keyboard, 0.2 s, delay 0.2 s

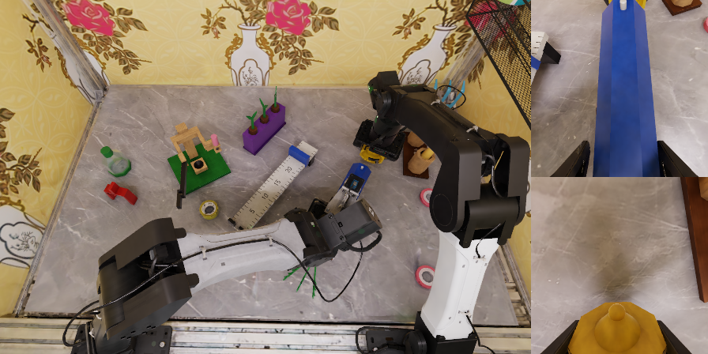R 278 673 451, 10 98 17, 87 -1 -48, 62. L 147 642 256, 33 74 58, 85 4 -53, 60. Camera 726, -2 87 49, 100 2 0

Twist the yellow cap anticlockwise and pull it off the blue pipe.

R> d1 f5 s4 k1 x40 L> f1
